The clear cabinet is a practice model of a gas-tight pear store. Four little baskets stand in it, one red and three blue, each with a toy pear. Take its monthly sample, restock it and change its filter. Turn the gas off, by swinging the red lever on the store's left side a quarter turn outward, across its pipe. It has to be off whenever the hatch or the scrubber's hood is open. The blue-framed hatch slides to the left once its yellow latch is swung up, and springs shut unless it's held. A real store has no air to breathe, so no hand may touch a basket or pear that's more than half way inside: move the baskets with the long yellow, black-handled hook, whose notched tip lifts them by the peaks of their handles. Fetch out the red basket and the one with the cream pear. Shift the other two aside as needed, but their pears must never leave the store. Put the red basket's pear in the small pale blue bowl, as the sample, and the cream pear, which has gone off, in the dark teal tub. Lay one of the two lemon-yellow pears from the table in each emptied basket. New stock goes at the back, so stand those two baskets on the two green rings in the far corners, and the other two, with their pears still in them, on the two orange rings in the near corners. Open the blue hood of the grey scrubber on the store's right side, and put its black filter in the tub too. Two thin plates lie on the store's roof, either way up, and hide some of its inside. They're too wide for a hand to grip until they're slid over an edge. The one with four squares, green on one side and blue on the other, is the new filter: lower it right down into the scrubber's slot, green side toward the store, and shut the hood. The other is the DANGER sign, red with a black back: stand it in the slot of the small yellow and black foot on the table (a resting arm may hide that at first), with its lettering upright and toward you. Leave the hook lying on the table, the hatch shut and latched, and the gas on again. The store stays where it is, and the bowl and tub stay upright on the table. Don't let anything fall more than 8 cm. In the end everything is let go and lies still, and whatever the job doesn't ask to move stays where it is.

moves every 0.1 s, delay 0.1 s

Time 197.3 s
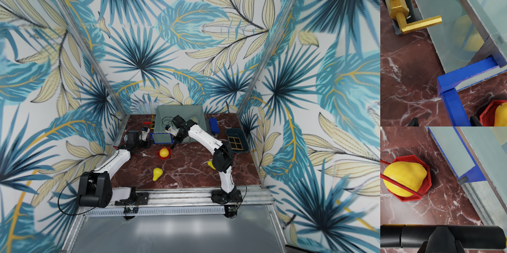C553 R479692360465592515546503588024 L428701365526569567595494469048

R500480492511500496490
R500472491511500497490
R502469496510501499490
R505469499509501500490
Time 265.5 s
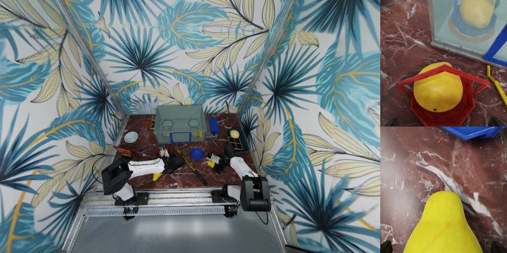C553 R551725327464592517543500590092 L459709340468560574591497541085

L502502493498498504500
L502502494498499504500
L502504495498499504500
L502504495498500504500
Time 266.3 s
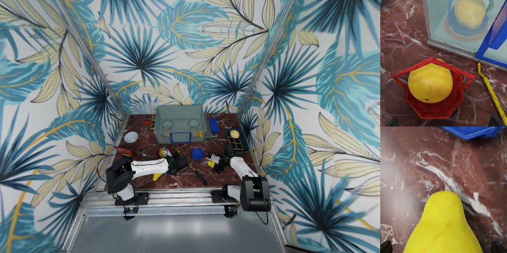C553 R551725327464592517543500590092 L463706338468559574590496543085

L496514496495500501500
L496515496495500502500
L495515494495500502500
L495515494495500502500
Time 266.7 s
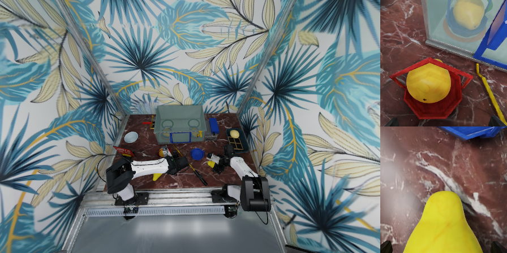C553 R551725327464592517543500590092 L464706339468559574590495543085

L494515494495500503500
L494514494495500503500
L494514494495500503500
L494514494495500503500
L494514494494500503500
L494515495494500503500
L495513495495500503500
L495513495495500503500
L495513495495500503500
L495513495495500503500
L495513495495500503500
L495513495495500503500
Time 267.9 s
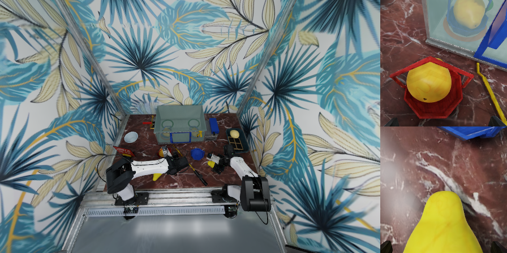C553 R551725327464592517543500590092 L464707338468560574590495543085

L496511495496500502500
L497508496496500502500
L497508496497500502500
L497507497497500501500
L497507497497500501500
L497507497497500502500
L498507497497500501500
L497507497497500501500
L497507497497500501500
L498507497497500501500
L498506497497500501500
L498506497497500501500
L498506497497500501500
L498506497497500501500
L498506497497500501500
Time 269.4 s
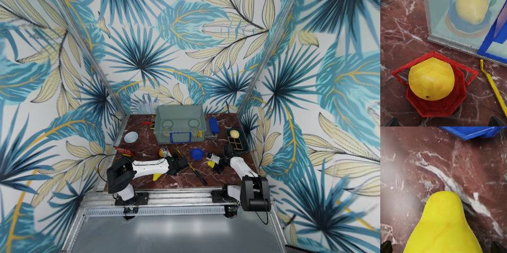C553 R551725327464592517543500590092 L463708338468561573590497543085

L498506497
L497505498
L497503499
L498502499
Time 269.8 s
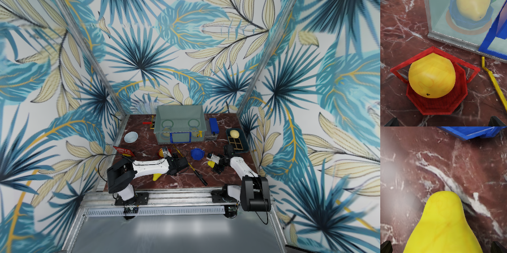C553 R551725327464592517543500590092 L463709337468562572590498543085

L498501499
L498501500
L498501500
L498501500
L498501500
L498501500
L493507506499501502500
L489512512
L491510512
L497508513
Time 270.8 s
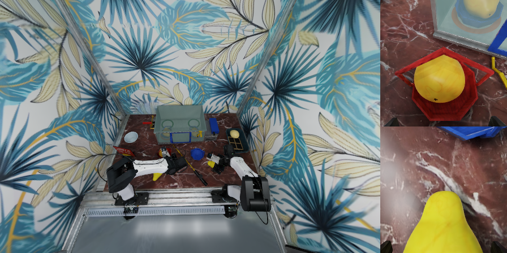C553 R551725327464592517543500590092 L459712338465562570590501544085

L502507513501502498500
L500508513
L501506511500501498500
L502504510
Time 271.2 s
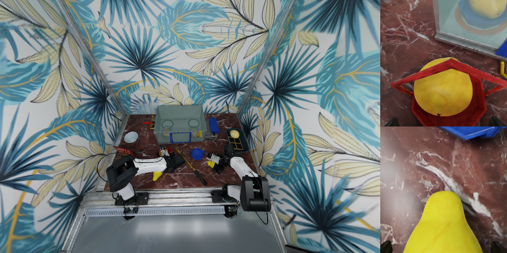C553 R551725327464592517543500590092 L457715341465563570590502544085

L502502510501501498500
L501502510
L500502510502500498500
L500502511503500498500
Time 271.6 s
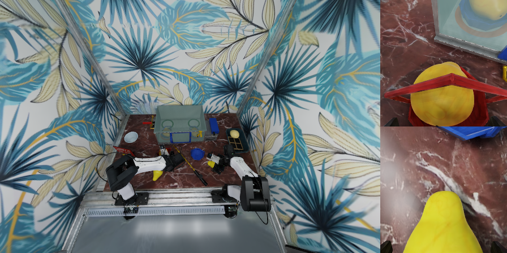C553 R551725327464592517543500590092 L456716344465563569590501544085

L501501509503500498500
L502500507
L503498505
L503498504
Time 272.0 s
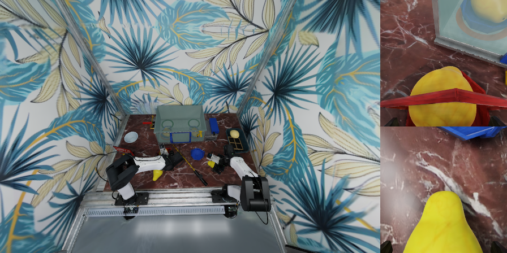C553 R551725327464592517543500590092 L455717345465562570589500545085

L502498504
L502498504
L502498503
L502498503
L502498503
L502498503
L502498503
L502498503
L502498503
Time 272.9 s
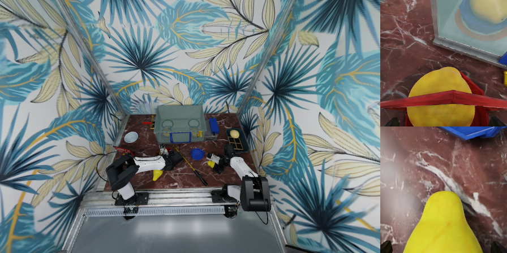C553 R551725327464592517543500590092 L456717346466562570590500544085

L501499502
hold
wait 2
L500499501500500501494
L499499501500500501494
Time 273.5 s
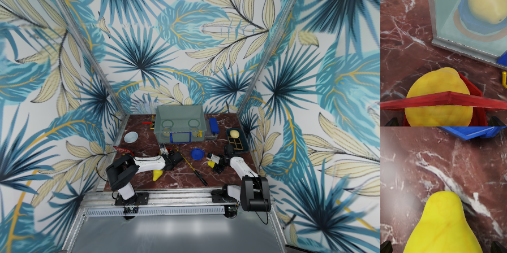C553 R551725327464592517543500590092 L456717346466562571590499544084

hold
hold
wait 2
L499499504
L498500508
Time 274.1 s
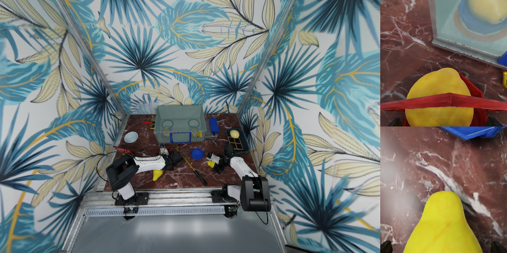C553 R551725327464592517543500590092 L456717346466562570590500544080

L497501510
L497502511
L498504510
L498506509
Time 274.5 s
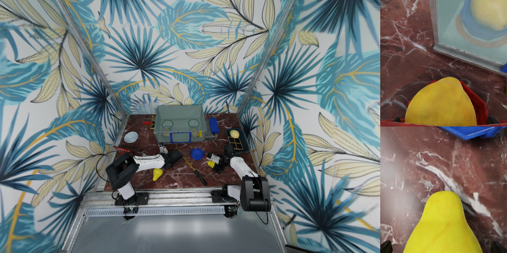C553 R551725327464592517543500590092 L454717349465562570589500545080

L500509506
L501510504
L502509502
L502510502
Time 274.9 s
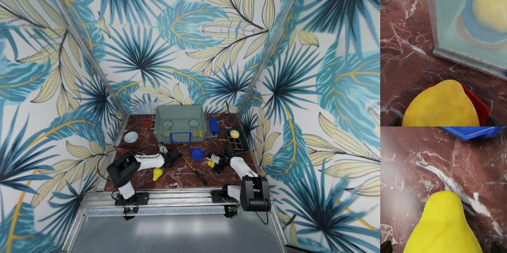C553 R551725327464592517543500590092 L453719351464561571589501545080

L502510501
L502510501
L502507500
L502504500
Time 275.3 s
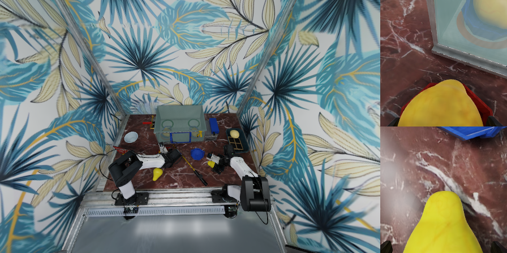C553 R551725327464592517543500590092 L453721352464561571590501545080

L502503500
L502503499
L502503499
L502503499
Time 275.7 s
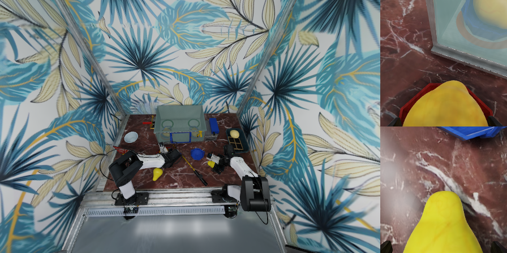C553 R551725327464592517543500590092 L453721352464561571590501544080

L502503499
L502503499
L502503499
L502502499
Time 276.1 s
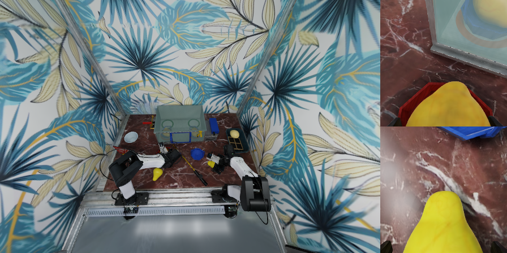C553 R551725327464592517543500590092 L453722352465561571590500544080

hold
hold
hold
L501500500500500499460
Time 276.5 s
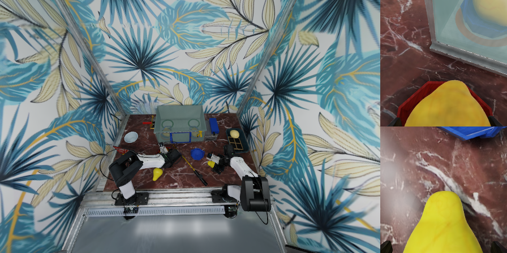C553 R551725327464592517543500590092 L453722352465562571590500544080

L501500500500499499460
L500500500500499500460
L500500500500499500460
L500500500500500500460
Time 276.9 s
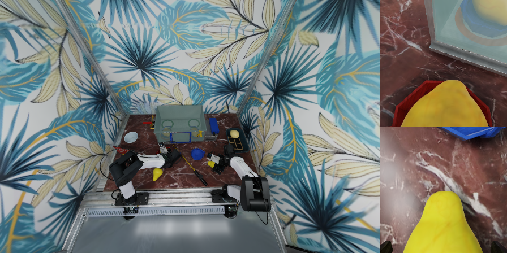C553 R551725327464592517543500590092 L453722352466562571590500544058

L500500500500500500460
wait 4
L504486500503499498490
L509472499505499496490
L507475498504499497490
L506478499503499498490
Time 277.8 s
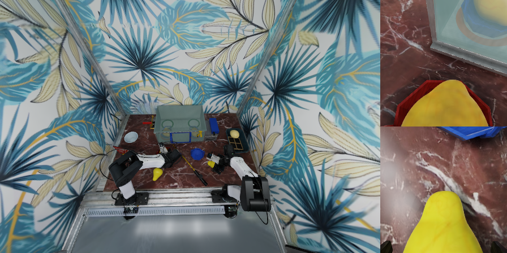C553 R551725327464592517543500590092 L453721351465562570590499545058

L502487499
L500493498501500501490
L500495498501500501490
L501494498
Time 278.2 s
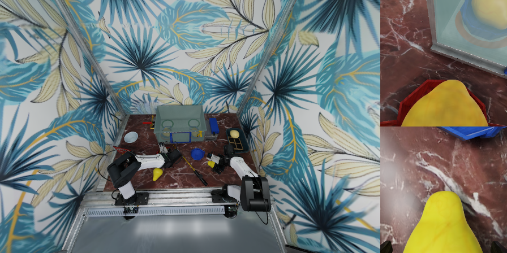C553 R551725327464592517543500590092 L454720351465562570589499545058

L501494498
L501494499
L502494499
L502494499
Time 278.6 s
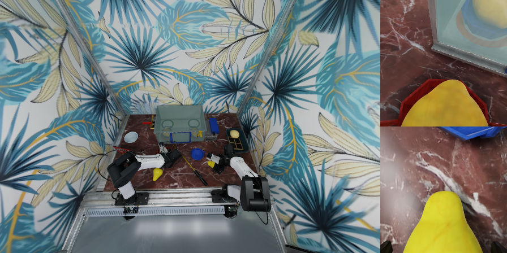C553 R551725327464592517543500590092 L453720350465563570589500545058

L502494499
L502494500
L501494500
L501494500
L501494500
L501494500
L501494500
L501494501
L501494501
L500494502
L500494502
R500500500500500500460 L503480496504499500490
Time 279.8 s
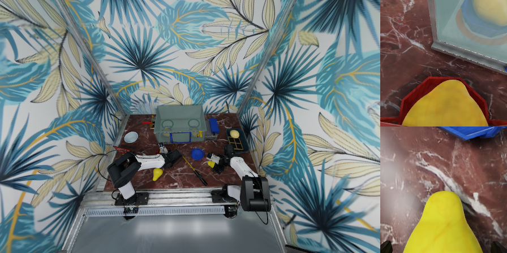C553 R551725327464592517543500590092 L454720350465563570589500545058

R500500499500500500460 L507467491507498500490
R500500500500500500460 L511463482507498500490
R500500500500500500460 L512465476506497499490
R500500500500500500460 L508473468503497501490
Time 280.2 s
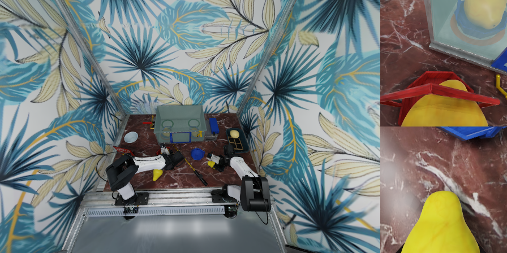C553 R551725328464592518543500590055 L458714346467561572590498544058

R500500500500500500460 L505478463501497503490
R500500500500500500460 L504475462500496503490
L502472463499496502490
L497476472498496503490
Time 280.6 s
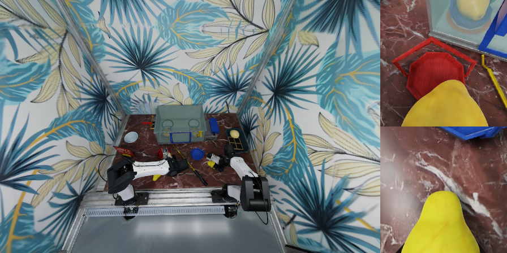C553 R551725328464592518543500590055 L464707334468561572590497543058

R499484499 L487463485497497505490
R499467499 L481447496495499505490
R495464500503505501490 L478441504495500503490
R491470498503509502490 L473444509495501502490
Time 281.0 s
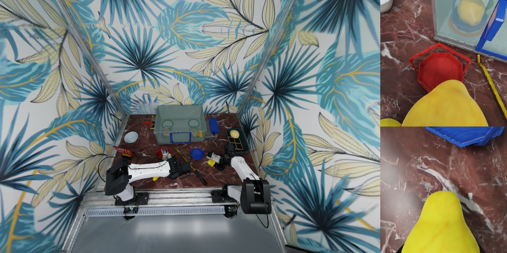C553 R550719329464591520543497590055 L465696330467561572590497544058

R488484491500512503490 L470457510494502504490
R488493492500516503490 L468474516494504505490
R488498495501518503490 L467485522495506503490
R489501497502519503490 L469493524496507501490
